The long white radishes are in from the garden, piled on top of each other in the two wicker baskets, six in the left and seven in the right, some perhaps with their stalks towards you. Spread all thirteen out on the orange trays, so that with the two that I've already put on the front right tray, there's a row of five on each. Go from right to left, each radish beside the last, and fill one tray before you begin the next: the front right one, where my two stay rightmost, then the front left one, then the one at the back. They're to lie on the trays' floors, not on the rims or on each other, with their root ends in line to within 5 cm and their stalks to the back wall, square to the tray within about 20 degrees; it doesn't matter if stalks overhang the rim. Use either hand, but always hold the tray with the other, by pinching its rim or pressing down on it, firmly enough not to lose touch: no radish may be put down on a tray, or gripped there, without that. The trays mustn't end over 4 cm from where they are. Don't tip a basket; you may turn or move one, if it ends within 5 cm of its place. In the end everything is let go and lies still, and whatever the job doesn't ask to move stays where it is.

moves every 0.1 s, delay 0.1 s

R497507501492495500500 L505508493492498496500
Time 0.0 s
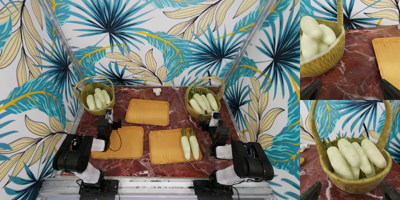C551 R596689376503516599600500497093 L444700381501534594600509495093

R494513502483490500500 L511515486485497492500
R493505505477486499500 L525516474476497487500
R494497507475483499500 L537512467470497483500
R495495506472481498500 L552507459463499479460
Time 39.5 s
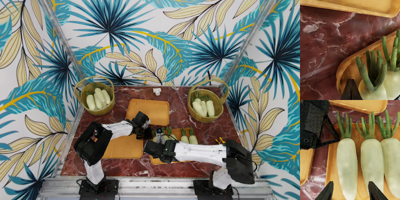C551 R519700329497587549599496514055 L510716350556583505582445488000

R550474533504474497507 L494443499
R551474535505472499505 L488445501507502500500
R546472536506470501500 L478455500509504502500
R542472536507470503500 L457473493509506506500
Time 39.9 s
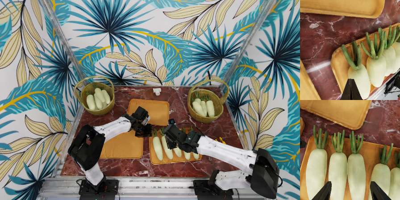C551 R540692341491586550595493529061 L508704348553585503584448488000

R540474536508469504500 L441483492510507509500
R539476537509470506500 L424488488512508512500
R539477538510471506500 L416490483512510514500
R540477541511472507500 L415492483513511514500
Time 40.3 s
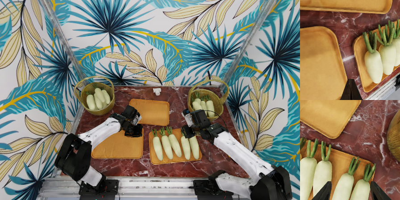C551 R561688354481584550590494543061 L490700346546589507588456482000

R540475546512472508500 L416495484513512514500
R543475549513475508500 L418499484512512513500
R545477547512477507500 L420502485512512513500
R540480540510480507500 L427502487511510512500
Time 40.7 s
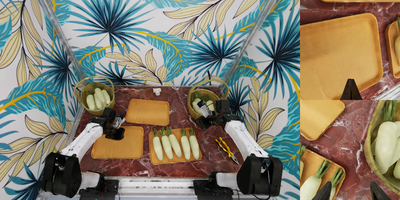C551 R580686367472582550585497552061 L466699343536592513591468476000

R537483535507483506500 L435502489511509511500
R527485526505487506500 L449501492509506509500
R521486521504491506500 L459500494507504507500
R510487512502494505500 L474498497505501504500
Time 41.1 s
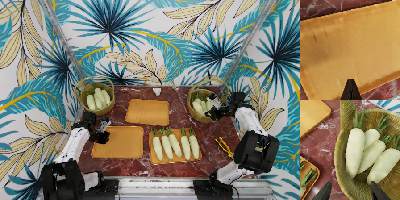C551 R599684381464578551579497561061 L442702339527594520594479473000

R503488508502497505500 L484497498504498502500
R497489503501498504500 L493497499503498501500
R495490502502498504500 L497497499503499501500
R495489502502498504500 L498496500503500501500
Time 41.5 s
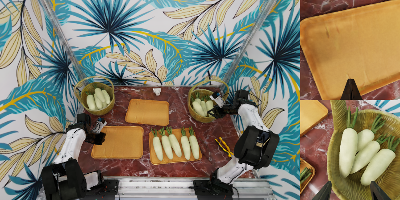C551 R603684383462578550579499562061 L437702339525595521595481474000

R495489503502498504500 L498496500503500501500
R495489503502498503500 L498496500503500501500
R495490503503498503500 L498496500503500501500
R495491502502498503500 L498496500503500501500
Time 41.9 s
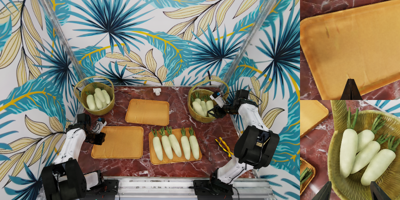C551 R603683384461577550578499562061 L437702339525595521595481474000

R496494501 L499497500
R498496501
hold
hold
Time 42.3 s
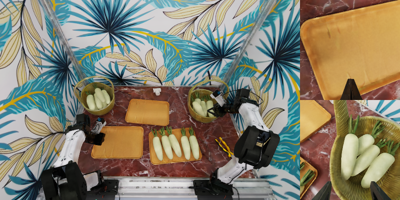C551 R602681384459576551578500563061 L437701339524594523595482474000

hold
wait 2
R497505501495503504500 L500508507502499500500
R495508502490505509500 L501516512503498500500
R492512508484507515500 L503528513503498500500
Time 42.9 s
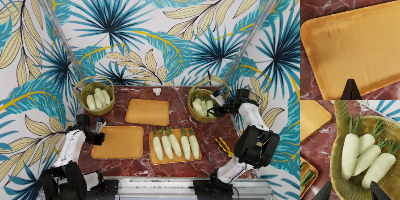C551 R601682384458576550578502563061 L436702339524594524595483474000

R489514512479508519500 L504536513502498500500
R488516516481507516500 L504535508501499500500
R487519516483506513500 L503530505500499500500
R482521516489502506500 L501520503500499501500
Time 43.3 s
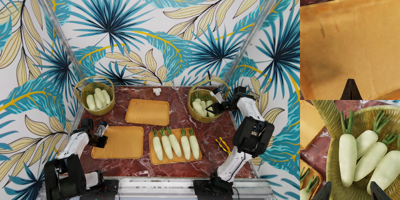C551 R602686389451577541580521556062 L437712339524594523595482474000

R480523519494500501500 L501515500498499501500
R479525515 L501513497496499501500
R482526514 L501514495495499501500
R486527510 L502513493495499500500
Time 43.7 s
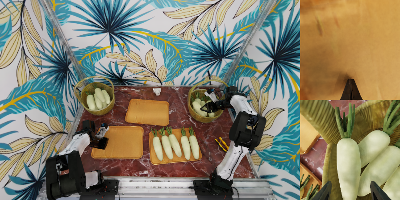C551 R596694394446577534578531554062 L437717338523595523595483474000

R487531505500501498500 L502513491494499500500
R490527502 L502513491494499500500
R492521500499500498500 L502513491494499500500
R496512501 L502513491494499500500
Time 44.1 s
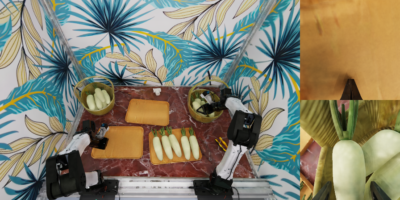C551 R592701396446577534578531554062 L437717338523595522595483474000

R497508501 L503513491494499500500
R497508499 L503513491494499500500
R497508498 L503513491494499500500
R497509498 L503513491494499500500
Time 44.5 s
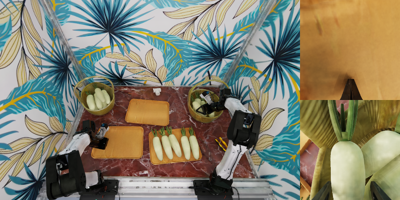C551 R592702396446577535578530555062 L437717338523595522595483474000

R497509498 L503513491494499500500
R497507498 L503513491494499500500
R499505499 L503513491494499500500
R500503500 L503512491494499500500
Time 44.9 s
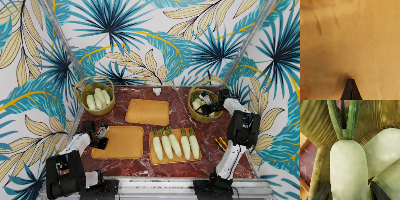C551 R591703396447578534579529554062 L437717338523595522595483474000

R501501500 L503512491494499499500
L503512491494499499500
L503512491494499500500
L503513491494499500500
L503513491494499500500
L503513491494499500500
L503513491494499500500
L503513491494499500500
L503512491494499500500
R501501499499500500467 L503512491494499499500
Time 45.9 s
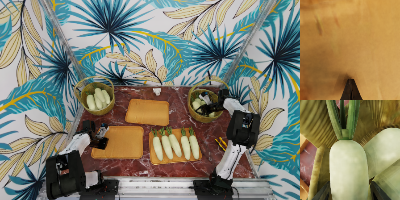C551 R590704396448578534579529554062 L437717338523595522595483474000

R501501499499500500467 L503512491494499499500
R501500500500500500481 L503513491494499500500
R502500500500500500482 L503513491494499500500
R502500500500500500482 L503513491494499500500
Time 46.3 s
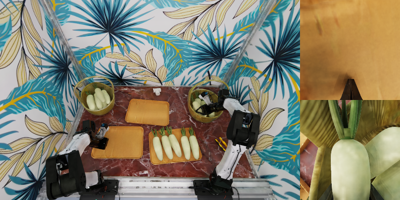C551 R590704396447578534579530554047 L437717338523595522595483474000

R501500500500500500482 L503513491494499500500
R499491499499500500490 L503513491494499500500
R497482499 L503512491494499500500
R498470502500503501490 L503512491494499499500
R498459507502505503490 L503512491494499499500
R504451514511513505490 L503513491494499500500
R510445520519521507490 L503513491494499500500
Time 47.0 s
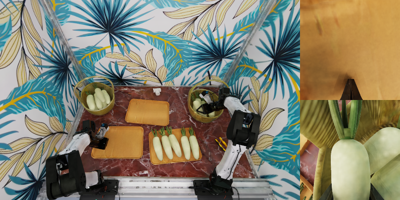C551 R591701396449579533581531550047 L437717338523595522595483474000

R519440517527530508490 L503513491494499500500
R527436516533536508490 L503513491494499500500
R532439513529536502490 L503513491494499500500
R532442511523535497490 L503512491494499500500
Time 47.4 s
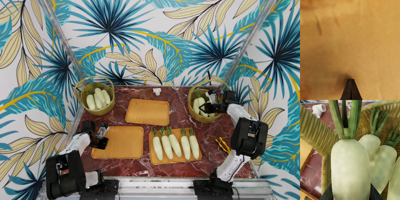C551 R595694395459571557591528531047 L437717338523595522595483474000

R525445505510529492490 L503513491494499500500
R519450496500525490490 L503513491494499499500
R505458483491520491490 L503512491494499499500
R495465472486516493490 L503513491494499500500
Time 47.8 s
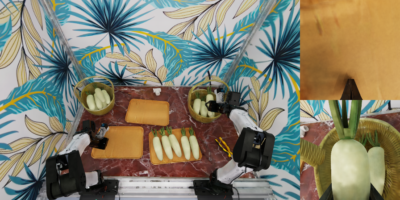C551 R603686395481570569598521506047 L437717338523595522595483474000

R484473456483515495490 L503513491494499500500
R478479446480515497490 L503513491494499500500
R466483446485513498490 L503513491494499500500
R459484451491511499490 L503513491494499500500
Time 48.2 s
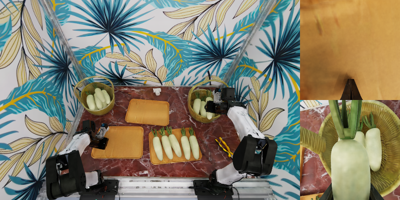C551 R597681384495585553599513489047 L437717338523595522595483474000

R451488451496510499490 L503513491494499500500
R446496449497510499490 L503512491494499499500
R442501449497509500490 L503512491494499499500
R441502453497510500490 L503513491494499500500
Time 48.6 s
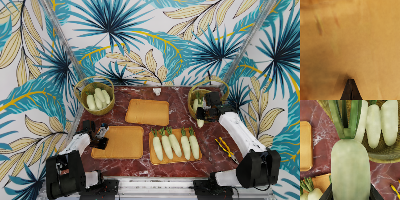C551 R578681369499590544598509485047 L437717338523595522595483474000

R439502459498509500490 L503513491494499500500
R436503464498508501490 L503513491494499500500
R433507470498506500490 L503513491494499500500
R429510476497504500490 L503513491494499500500
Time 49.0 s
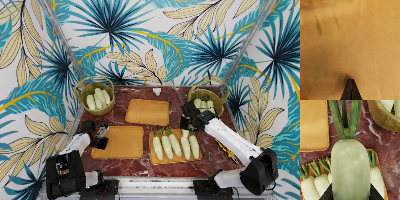C551 R554685354501593538599505486047 L437717338523595522595483474000

R425507483498503501490 L503513491494499500500
R423504487499501502490 L503512491494499499500
R424504487498501501490 L503512491494499499500
R424505486498500500490 L503513491494499500500
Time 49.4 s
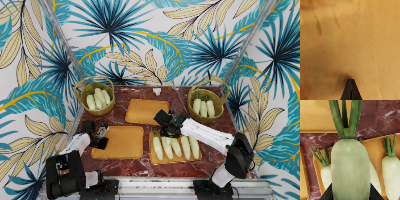C551 R532691348503595531599501490047 L437717338523595522595483474000

R426506484497500499490 L503513491494499500500
R429506482496499499490 L503513491494499500500
R435505483496499499490 L503513491494499500500
R440504483496498498490 L503513491494499500500
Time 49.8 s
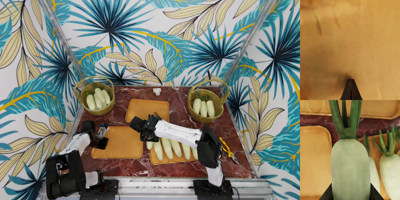C551 R505698343504596527600498495047 L437717338523595522595483474000

R451503485496498499490 L503512491494499500500
R460502487497498500490 L503513491494499500500
R477506490 L503512491494499499500
R487510494499500502490 L503512491494499500500
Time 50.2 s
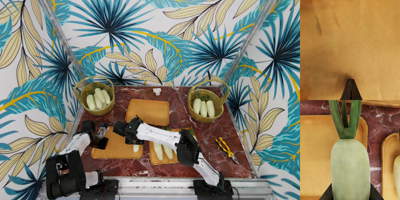C551 R484703341503597525600497499047 L437717338523595522595483474000

R496509495499500501490 L503513491494499500500
R500506495 L503513491494499500500
R498501496 L503513491494499499500
R498499496 L503513491494499499500
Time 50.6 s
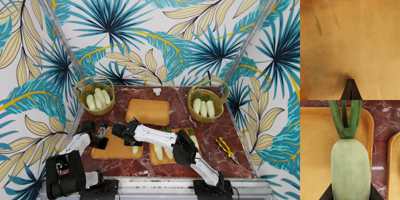C551 R483707340505597524600495499047 L437717338523595522595483474000

R496494497 L503512491494499500500
R496493497 L503513491494499500500
R497493497 L503513491494499500500
R497493496 L503513491494499500500
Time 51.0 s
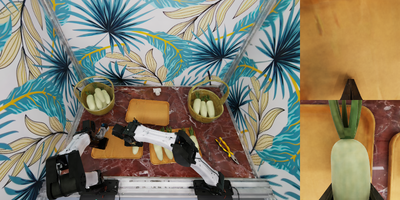C551 R483708340505597524600495499047 L437717338523595522595483474000

R498493496 L503513491494499500500
R498492497 L503513491494499500500
R498491498 L503512491494499500500
R498491500 L503512491494499499500
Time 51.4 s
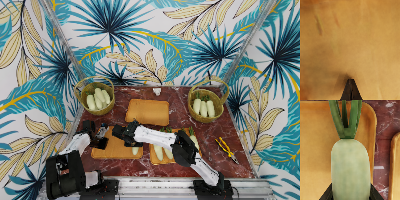C551 R483709339505597523600495499047 L437717338523595522595483474000

R499491500 L503513491494499500500
R499492501 L503513491494499500500
R499495501 L503513491494499500500
R500499500 L503512491494499499500
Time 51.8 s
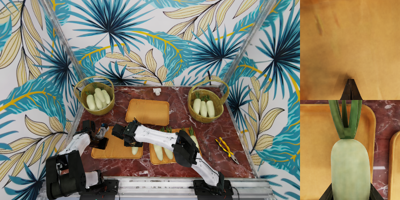C551 R483707339503597524600497499047 L437717338523595522595483474000

L503512491494499500500
L503513491494499500500
R499507501 L503513491494499500500
R499513503501501501490 L503512491494499500500
R499519503 L503512491494499500500
R500524503 L503513491494499500500
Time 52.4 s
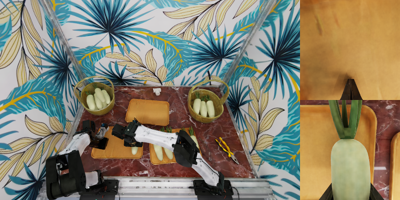C551 R483708339503597524600498499047 L437717338523595522595483474000

R498520504 L503513491494499499500
R497520504 L503513491494499499500
R499516503500501500490 L503512491494499500500
R501513503 L503513491494499500500
